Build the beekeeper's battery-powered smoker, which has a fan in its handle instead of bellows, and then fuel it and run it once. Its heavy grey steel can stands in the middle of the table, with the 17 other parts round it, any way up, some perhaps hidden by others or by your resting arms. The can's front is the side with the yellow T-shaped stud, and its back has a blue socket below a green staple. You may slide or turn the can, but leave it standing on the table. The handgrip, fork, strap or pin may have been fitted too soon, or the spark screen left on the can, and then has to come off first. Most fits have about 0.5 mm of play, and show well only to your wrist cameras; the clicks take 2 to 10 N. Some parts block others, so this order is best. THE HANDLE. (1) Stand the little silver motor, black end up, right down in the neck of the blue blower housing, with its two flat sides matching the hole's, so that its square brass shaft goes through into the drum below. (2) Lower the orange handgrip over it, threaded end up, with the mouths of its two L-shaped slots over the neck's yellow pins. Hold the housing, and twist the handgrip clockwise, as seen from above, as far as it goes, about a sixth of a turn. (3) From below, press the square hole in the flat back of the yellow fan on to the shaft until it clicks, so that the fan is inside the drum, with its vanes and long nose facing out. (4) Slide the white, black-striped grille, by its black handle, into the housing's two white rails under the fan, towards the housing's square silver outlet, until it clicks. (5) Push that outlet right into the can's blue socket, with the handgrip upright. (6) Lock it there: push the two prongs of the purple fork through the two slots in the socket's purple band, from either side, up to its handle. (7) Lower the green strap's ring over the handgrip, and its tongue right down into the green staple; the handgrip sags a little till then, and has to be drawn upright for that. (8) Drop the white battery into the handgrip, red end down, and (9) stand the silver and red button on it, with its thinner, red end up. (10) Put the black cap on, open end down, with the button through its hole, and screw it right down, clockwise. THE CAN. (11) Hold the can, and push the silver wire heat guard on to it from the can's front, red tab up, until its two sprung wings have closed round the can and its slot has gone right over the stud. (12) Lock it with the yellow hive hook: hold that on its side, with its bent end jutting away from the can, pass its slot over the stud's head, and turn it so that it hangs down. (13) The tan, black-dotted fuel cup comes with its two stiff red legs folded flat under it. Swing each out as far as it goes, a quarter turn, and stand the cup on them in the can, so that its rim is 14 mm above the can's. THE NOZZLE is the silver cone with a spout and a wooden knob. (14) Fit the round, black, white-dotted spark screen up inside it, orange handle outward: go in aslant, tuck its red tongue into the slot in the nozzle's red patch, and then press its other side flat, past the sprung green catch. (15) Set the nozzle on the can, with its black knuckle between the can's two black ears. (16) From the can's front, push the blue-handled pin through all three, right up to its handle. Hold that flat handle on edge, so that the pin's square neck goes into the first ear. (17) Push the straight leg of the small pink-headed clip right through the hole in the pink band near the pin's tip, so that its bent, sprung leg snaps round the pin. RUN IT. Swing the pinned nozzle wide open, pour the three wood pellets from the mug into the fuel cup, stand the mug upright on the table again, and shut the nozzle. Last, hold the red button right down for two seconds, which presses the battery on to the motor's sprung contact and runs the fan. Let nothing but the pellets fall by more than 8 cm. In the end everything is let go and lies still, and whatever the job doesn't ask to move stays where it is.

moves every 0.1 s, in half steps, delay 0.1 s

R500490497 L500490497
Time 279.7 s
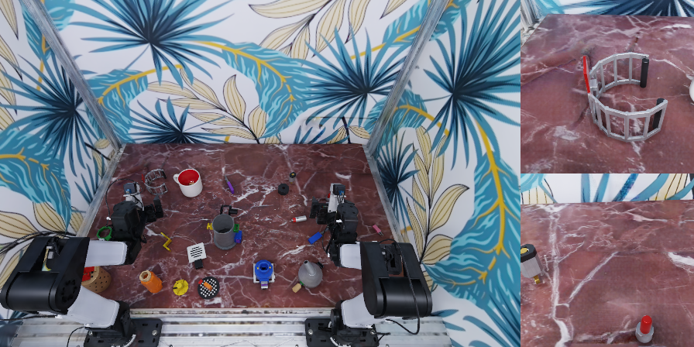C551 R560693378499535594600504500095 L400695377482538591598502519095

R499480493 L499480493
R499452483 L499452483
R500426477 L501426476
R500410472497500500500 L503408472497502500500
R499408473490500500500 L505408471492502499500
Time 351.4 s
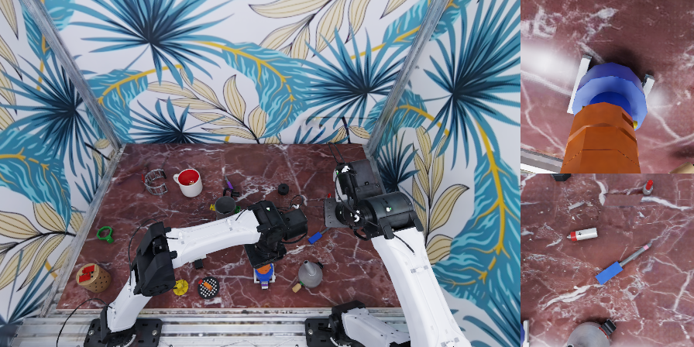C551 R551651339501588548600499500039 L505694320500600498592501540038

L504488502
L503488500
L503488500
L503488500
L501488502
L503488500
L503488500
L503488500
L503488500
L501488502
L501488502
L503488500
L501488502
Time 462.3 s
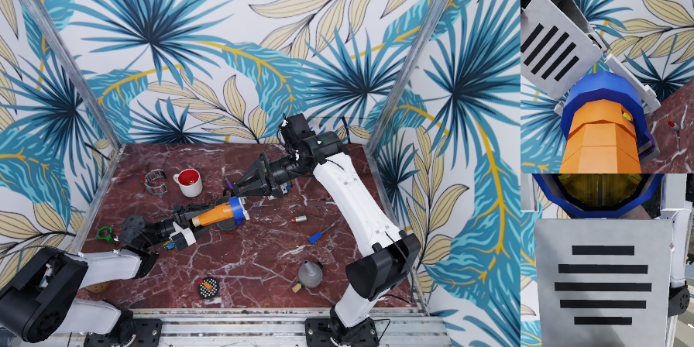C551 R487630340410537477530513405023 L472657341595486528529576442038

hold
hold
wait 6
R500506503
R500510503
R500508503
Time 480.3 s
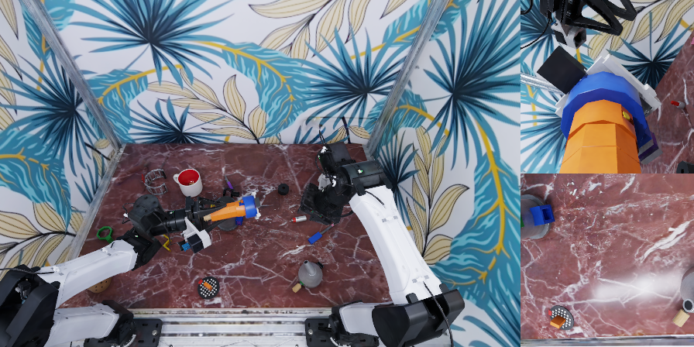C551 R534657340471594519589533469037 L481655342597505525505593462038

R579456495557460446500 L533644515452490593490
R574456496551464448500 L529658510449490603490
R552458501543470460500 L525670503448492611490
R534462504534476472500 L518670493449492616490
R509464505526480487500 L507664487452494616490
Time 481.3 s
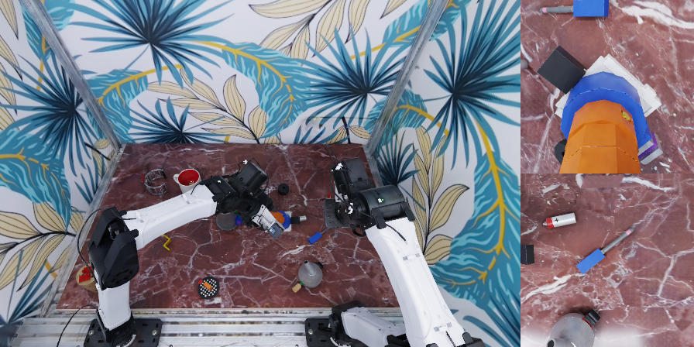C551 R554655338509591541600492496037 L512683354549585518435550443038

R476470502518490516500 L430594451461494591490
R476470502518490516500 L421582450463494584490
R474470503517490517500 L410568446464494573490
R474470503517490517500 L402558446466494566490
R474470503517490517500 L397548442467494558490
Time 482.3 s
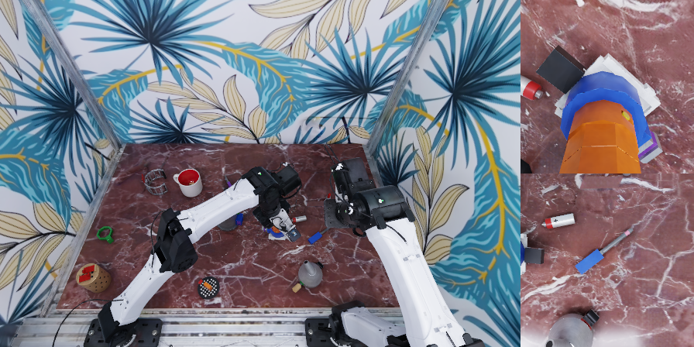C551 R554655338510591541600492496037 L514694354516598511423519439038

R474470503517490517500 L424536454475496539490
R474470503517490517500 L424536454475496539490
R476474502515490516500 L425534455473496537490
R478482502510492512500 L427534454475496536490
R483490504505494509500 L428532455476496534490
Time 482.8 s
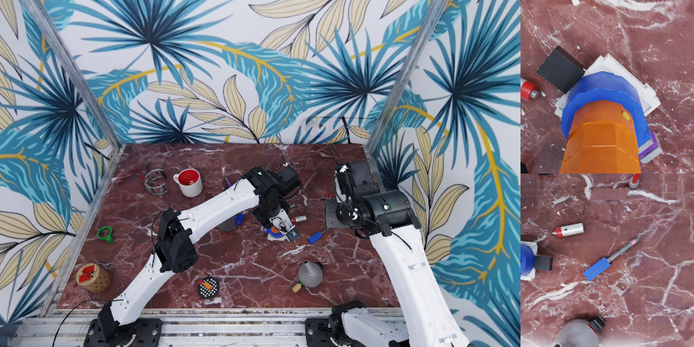C551 R553652338505588547600495497037 L514694354514598510423518439038

R485496504501496507500 L429528457476496534490
R486498501501496507500 L429528457476498534490
R487498503501496507500 L429528457476498534490
R487498503501496507500 L432526457478498533490
R487498503499496506500 L432524457477498532490
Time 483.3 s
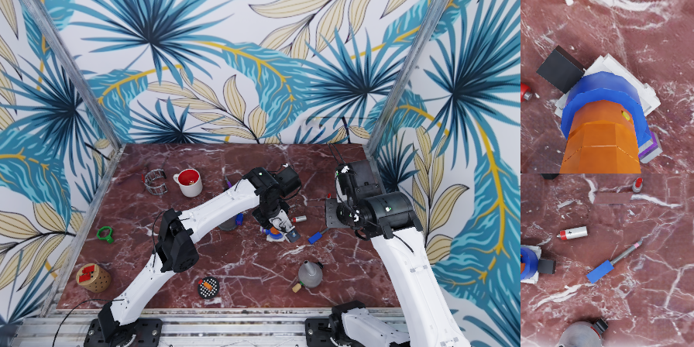C551 R552651338504588548600496498037 L513695354513599510423516438038

R487498503499496506500 L433524459478498530490
R488498502499496506500 L433524459478498530490
R488498502499496506500 L433524459477498532490
R488498502499496506500 L432524457477498532490
R488498502499496506500 L432524457477498532490
R488498502499496506500 L432524457477498532490
R490498503 L432524457477498532490
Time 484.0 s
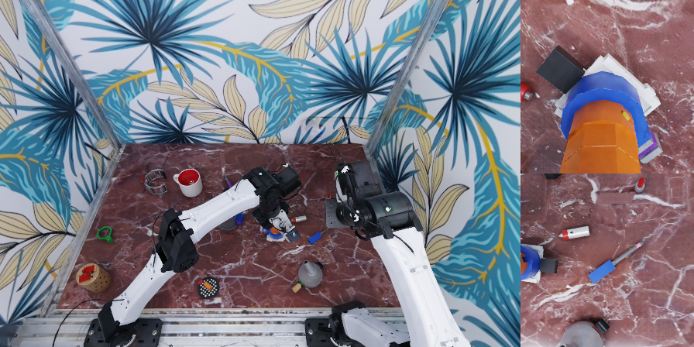C551 R552651338503588548600497499037 L513695354513599510423517438038

R493498503 L432524457477498532490
R495496504 L432524457477498532490
R497494503 L432524457477498532490
R498494501 L433524459478498530490
R498494501 L439522462480498529490
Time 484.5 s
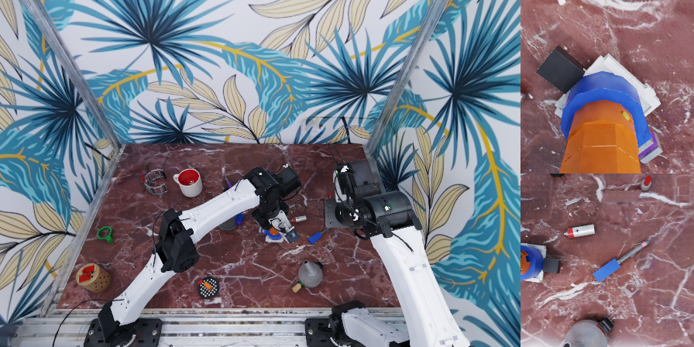C551 R551652338501588547600498500037 L512696353511599508423514438038

R498494501 L447518466482498525490
R498494501 L451516468483498524490
R498494501 L452512469485498523490
R498496501 L453508471486498521490
L455506472488500520490
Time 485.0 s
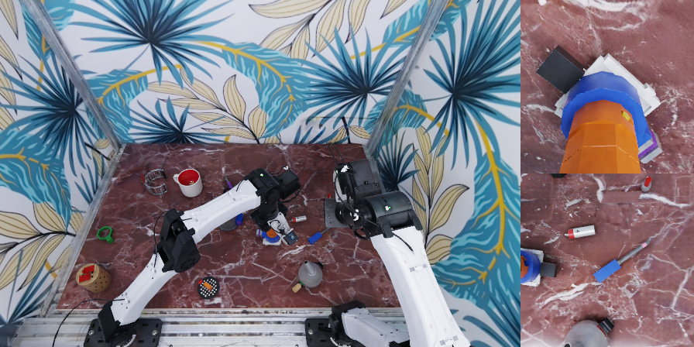C551 R551651338501588547600499500037 L511697352508599506423510437038

L455506472487500519490
L455506472487500519490
L453506471486500521490
L455504470487500519490
L456502471487500519490
L455504472487500519490
L455502472487500519490
L455502472487500519490
L456502471487500519490
L500500500500500500490
hold
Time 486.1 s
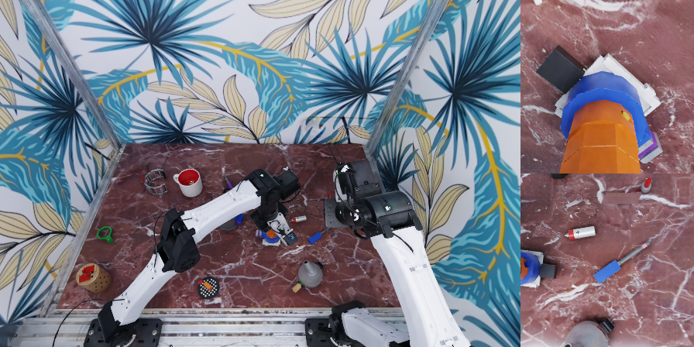C551 R551651339501588548600499500037 L511698352508599506423510437038

L496500498
L480504488493500508490
L471506483490500513490
L468506480490500513490
L434508456478498530490
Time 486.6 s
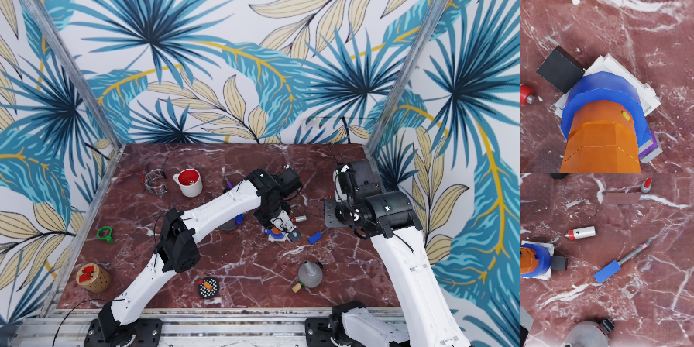C551 R551651339501588548600499500037 L515697355514598510424518438038

R499498498 L402510433467498548490
L397510437468498546490
L401508444471498541490
L417506454478498533490
L434496460483500527490
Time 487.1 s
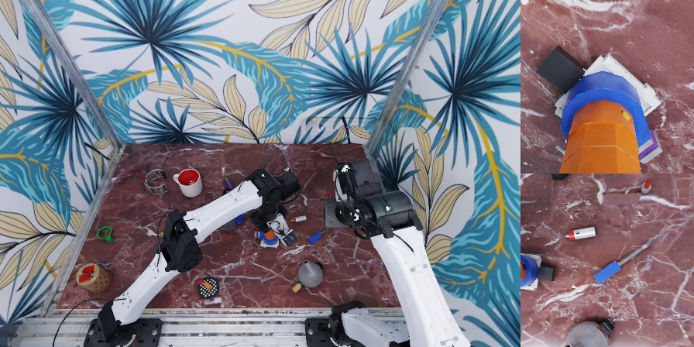C551 R551651339501588548600499500037 L509699351505600503423506437038

L437494461485500525490
L439494462485500525490
L437494464485500525490
L437494464485500525490
L437494464485500525490
L439494462485500525490
L439494462485500525490
L439494462485500525490
L437494464485500525490
L437494464485500525490
L439494462483500524490
L440494464483500524490
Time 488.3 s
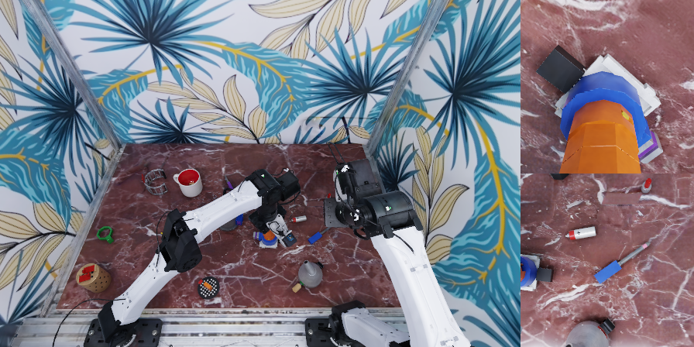C551 R551651339501588548600499500037 L509699351504600503423505437038

L443494464485500523490
L444494466485500523490
L448494467486500521490
L448492467486500521490
L448494467486500521490
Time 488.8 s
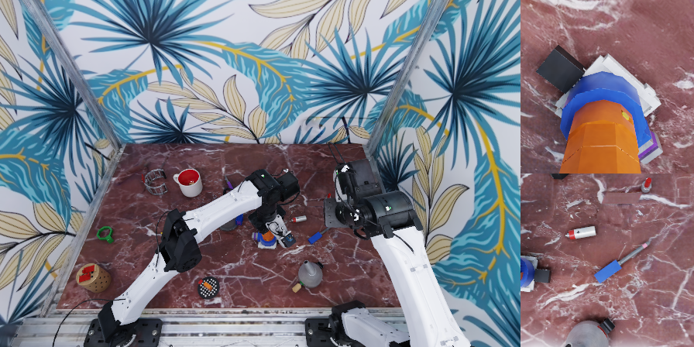C551 R551651338501588548600499500037 L508699350502600502423503437038

L448494467486500521490
L449492469487500519490
L452492469487500519490
L452492469487500519490
L452492469487500519490
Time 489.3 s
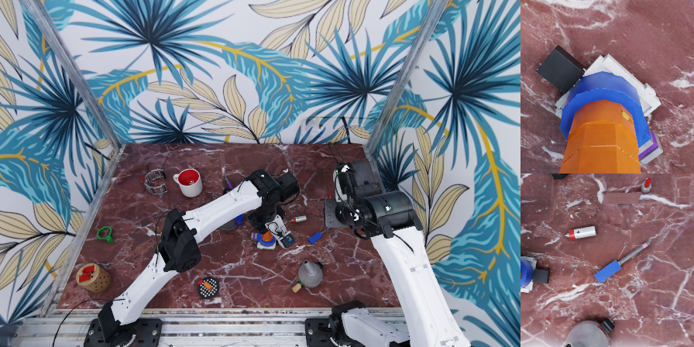C551 R551651338501588548600499500037 L507699350502600502423503437038

L452492469487500519490
L452492469487500519490
L452492469487500519490
L452492469487500519490
L453492471487500519490
L459492474488500517490
L468492480492500512490
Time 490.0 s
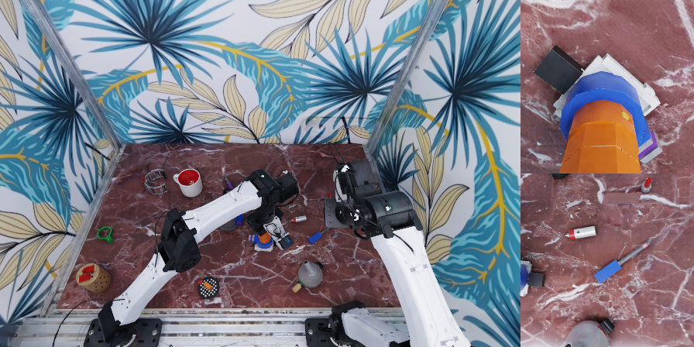C551 R551651338501588548600499500037 L505699348498600500423498437038

L475490485492500509490
L476490486493500508490
L477490488493500508490
L477492488493500508490
L477492488493500508490
L477490488493500508490
L477490488493500508490
L477492488493500508490
L477490488493500508490
L477490488493500508490
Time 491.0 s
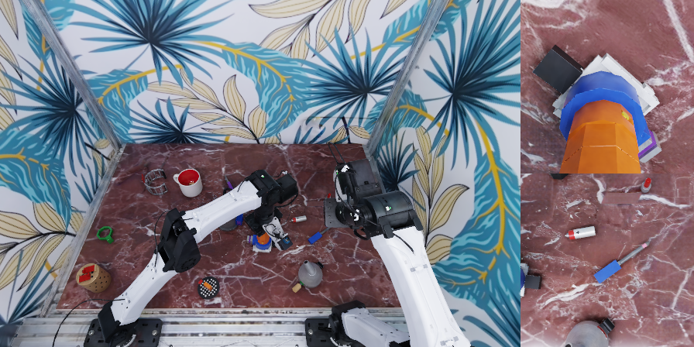C551 R551651338501588548600499500037 L504699348497600499423497437038

L477490488493500508490
L477490488493500508490
L477490488493500508490
L480492488493500508490
L482492491495500507490
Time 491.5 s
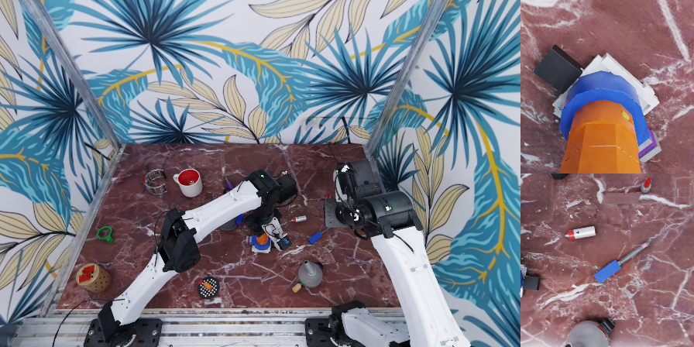C551 R551651338501588548600499500037 L503699347495600498423495437038

L491492495
L499494498
L503494500
L504494502
L504496502
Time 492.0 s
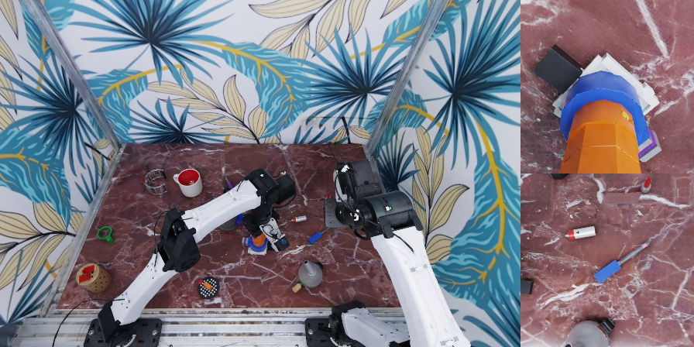C551 R551651338501588548600499500037 L501699346492600496423491437038

L505496503
L505496503
L505496503
L505496503
L505496503
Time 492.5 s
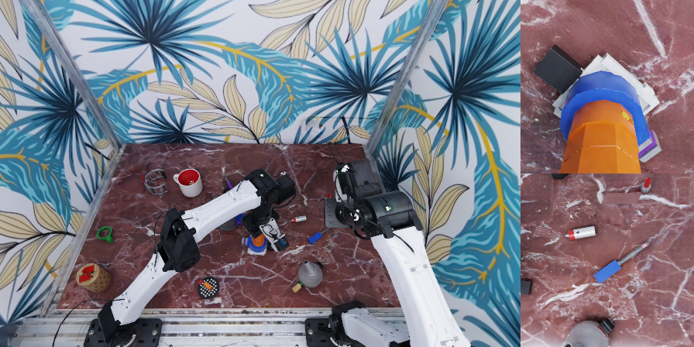C551 R551651338501588548600499500037 L501699346492600495423491437038

L505496503
L505496503
L505496503
L505496503
L505496503
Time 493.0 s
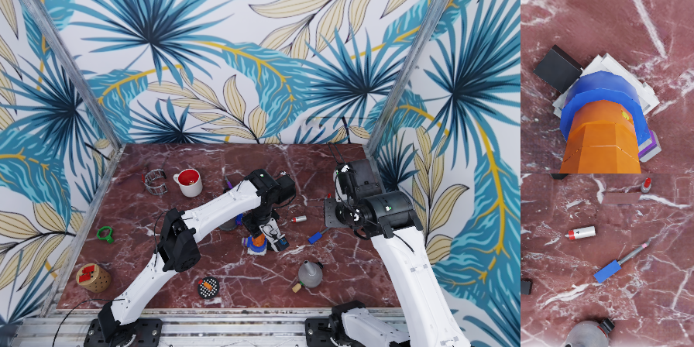C551 R551651338501588548600499500037 L501699346492600495423491437038

L505496503
L505496503
L505496503
L505496503
L505496503
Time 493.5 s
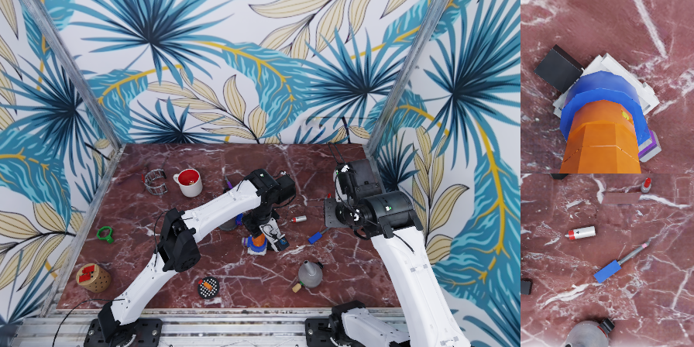C551 R551651338501588548600499500037 L501699346492600496423491437038

L504498502
hold
hold
hold
hold
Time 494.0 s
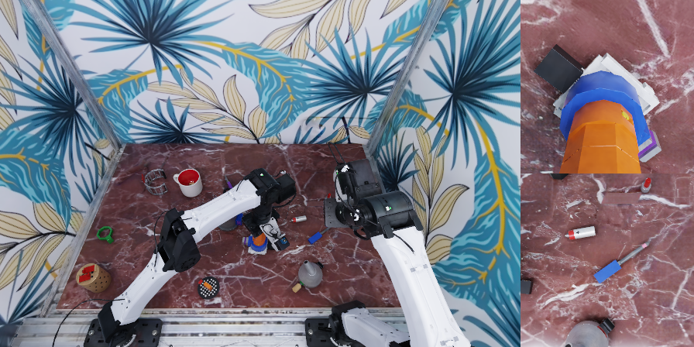C551 R551651338501588548600499500037 L501698346493600496423492437038

hold
hold
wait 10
R499484496507500502500
R499470493513500503500
R496442485524498501500
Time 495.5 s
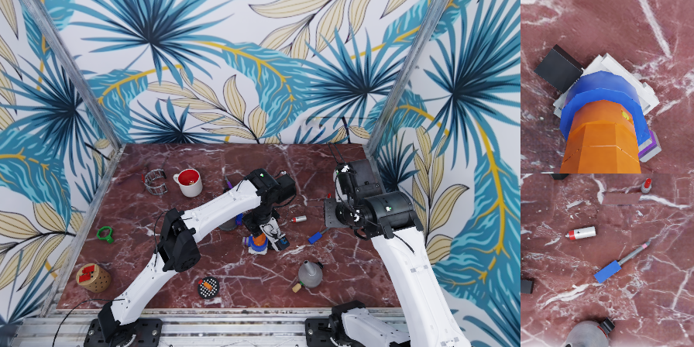C551 R551650338501587549600499500037 L501698346493600496423492437038

R495422478531496500500
R483434473532484489500
R475456472531476478500
R460502476523464461500
R455536485520458448500
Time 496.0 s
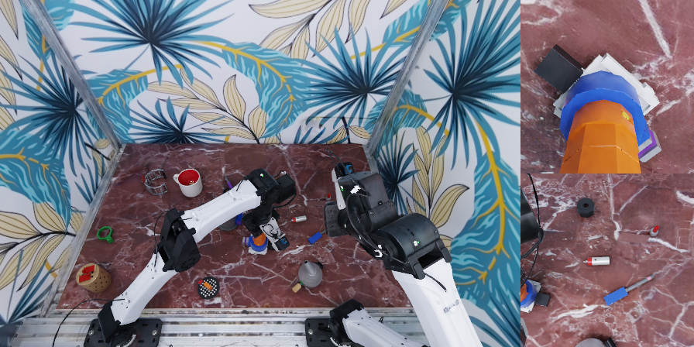C551 R545637332494574566599494515037 L501698346493600496423492437038

R455560492518456436500
R452560498521454434500
R449554500526452433500
R446548500528450436500
R445548498528448436500
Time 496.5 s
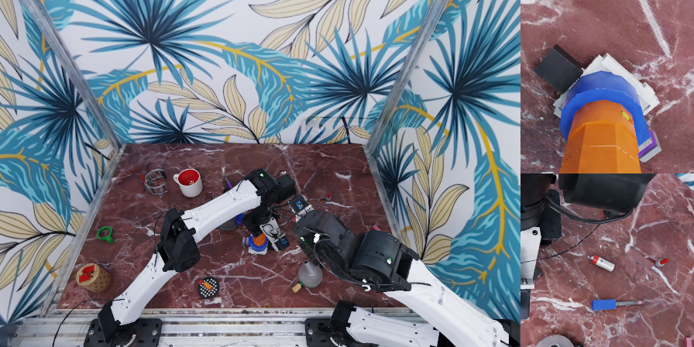C551 R532647326492569572576458549037 L501698346493600496423492437038

R441550497527446435500
R437552495527444435500
R434554494526442433500
R432556493526442433500
R431556491526440433500
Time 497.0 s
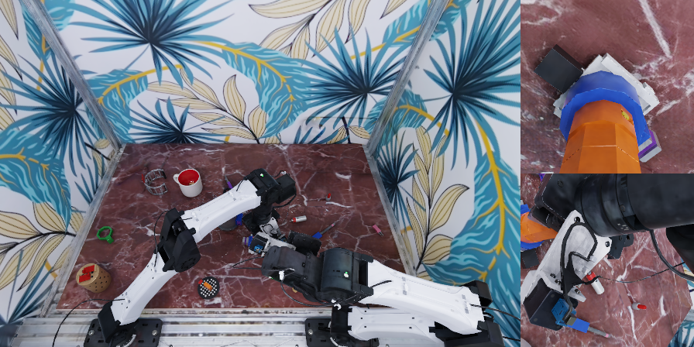C551 R520657323489563577535430563037 L501698346493600496423492437038

R429556488524438434500
R429554488524438437500
R433556490522442441500
R438558493522446444500
R450558502518456455500
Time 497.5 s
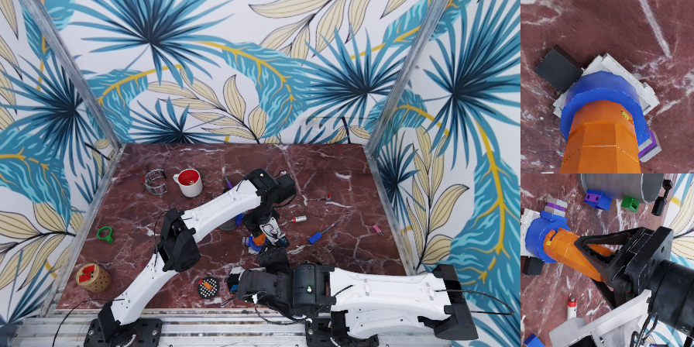C551 R506668320481560578479420556037 L501698346493600496423492437038

R459558510515466465500
R471560518510478477500
R479562522506488485500
R486560527502494493500
R488556523
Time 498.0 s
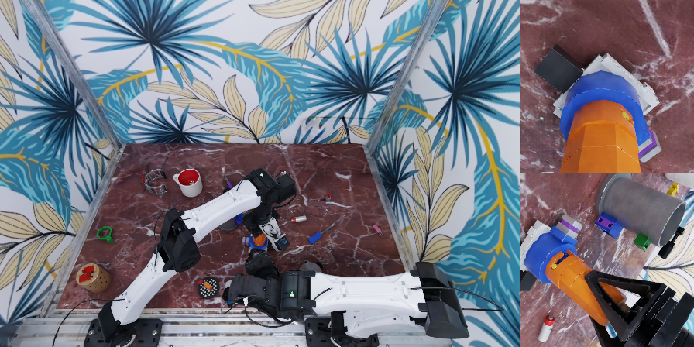C551 R499680321478557579452423542037 L501698346493600496423492437038

R489550519
R489544514
R492538512
R496532508
R499528506
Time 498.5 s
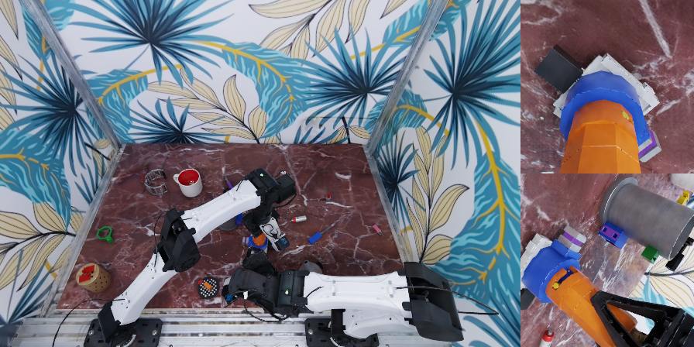C551 R497685325476557579452423541037 L501698346493600496423492437038

R501526502496498495500
R506526501495500494500
R507526499495500494500
R507524499495500494500
R508524501495500494500
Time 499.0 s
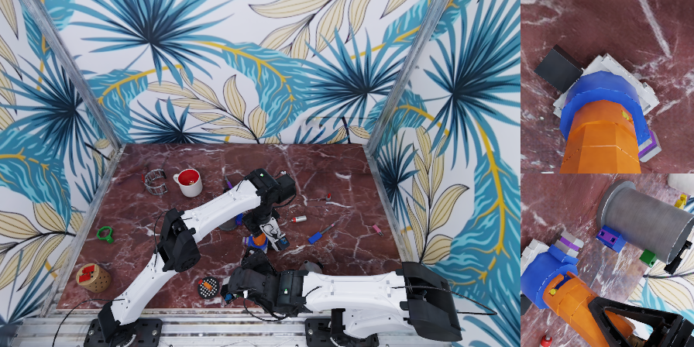C551 R496686325475556579452422541037 L501698346493600496423492437038

R508524501495500494500
R508524501495500494500
R508524501498500494500
R508524501498500494500
R507522499498500494500
R506516501
R506516501
R506514501
R506514501
R506514501
R506514501
R506516501
R504514499
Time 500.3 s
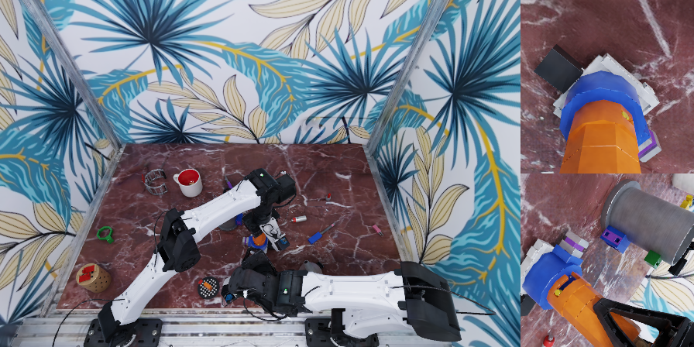C551 R497687325476557579451423541037 L501698346493600496423492437038

R504512499
R502508499
R502506499
R502506499
R502506499
R502506499
R502506499
R502506499
R502506499
R503504500
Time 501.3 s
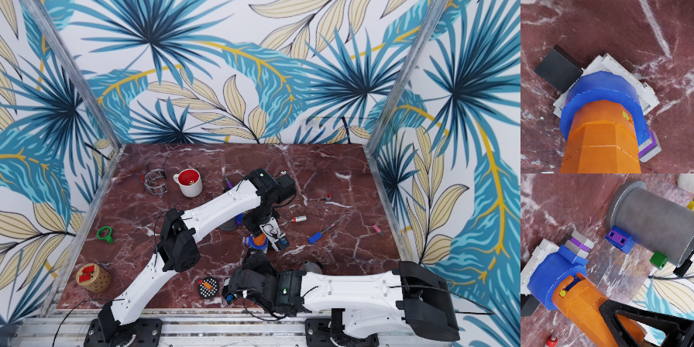C551 R497688325477558578450424542037 L501698346493600496423492437038

hold
hold
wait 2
R500500500500500500540 L500494500502500499490
R500500500500500500540 L500486500502500496490
R500500500500500500532 L500470500507500492490
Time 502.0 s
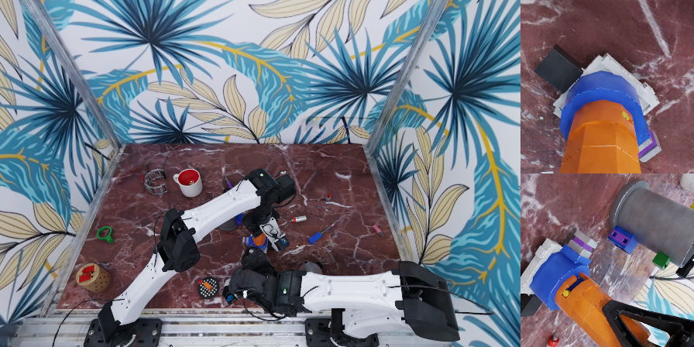C551 R497689325477558578450424542055 L501698346493600496423492437038

R500500500500500500512 L501456502510500487490
R500500500500500500506 L505434503516500479490
L508418507520500474490
L505404509525494467490
L502396512528488462490
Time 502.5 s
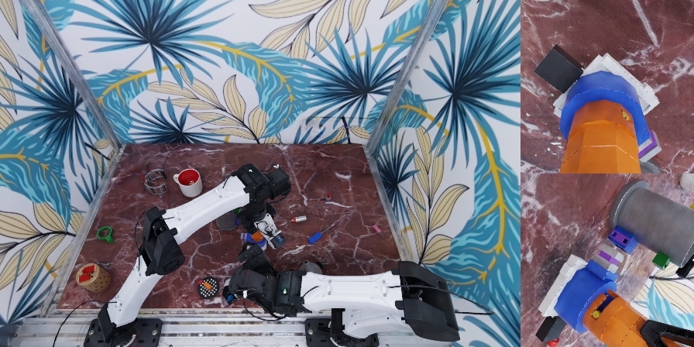C551 R497689325477558578450424542087 L499686345502600503423503436038

L483408511524470460490
L470420514523452458490
L448444519515432462490
L435462522509416464490
L430470525507408464490
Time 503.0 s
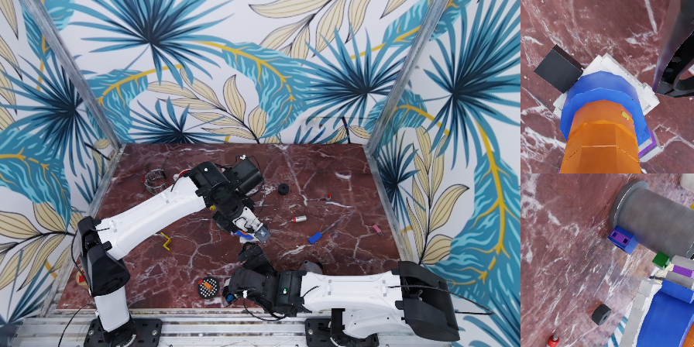C551 R497689325477558578450424542087 L487669340519597516441524423038

L428472525507402464490
L426470526507400464490
L425466528507400464490
L423466529507400464490
L420468529505398465490
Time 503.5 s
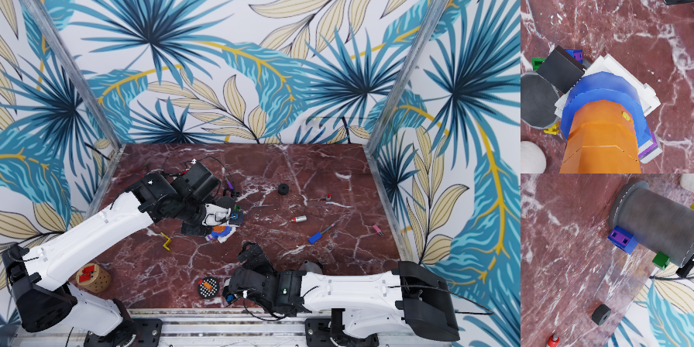C551 R497689325477558578450424542087 L467664337522594527497528404038

L419470527505398465490
L415470525505398468490
L410472522503400469490
L405472520502400470490
L403474520500402472490
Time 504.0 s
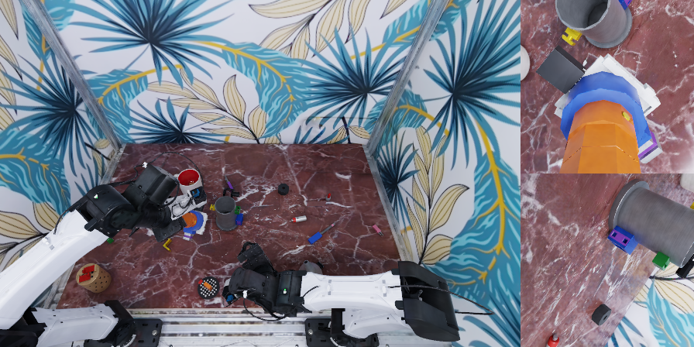C551 R497689325477558578450424542087 L447658336519590539556523421038

L404476518500402472490
L409478517500408474490
L413480516501412476490
L423480519502422480490
L431476523505428481490
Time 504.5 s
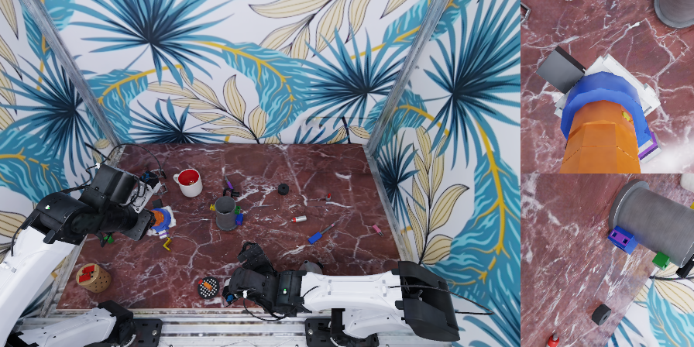C551 R497689325477558578450424542087 L427654333509590544593508464038

L443474525506442485490
L454470529509450485490
L471470531511464488490
L482474532511474491490
L494478533511484494490
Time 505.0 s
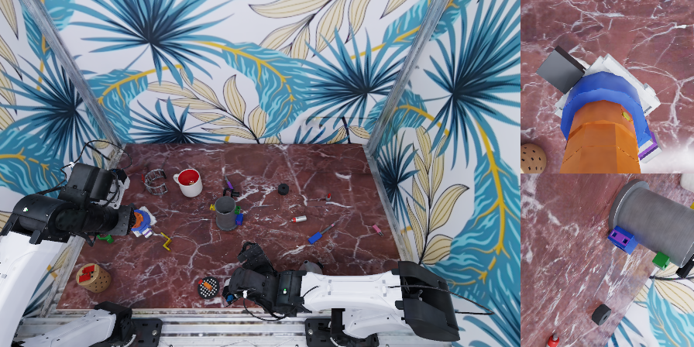C551 R497689325477558578450424542087 L417652332501591542600501495038

L498478535512490496490
L500478538513494497490
L500478538514494499490
R495498507497506505500 L500478538514494499490
R493496513492514509500 L500478538513496500490
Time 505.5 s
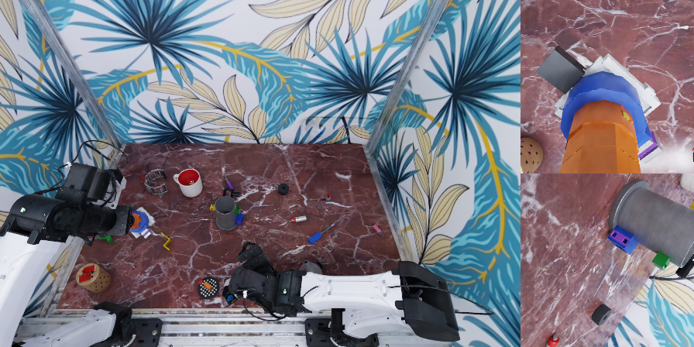C551 R497689325477558578450424542087 L416652331501591542600499500038

R483494529482532519500 L500478538513496500490
R470486542475546530500 L500480538513496500490
R462480554470560542500 L501480540513496500490
R463482556465568546500 L501478540513496500490
R467488555461574547500 L501480540513496500490
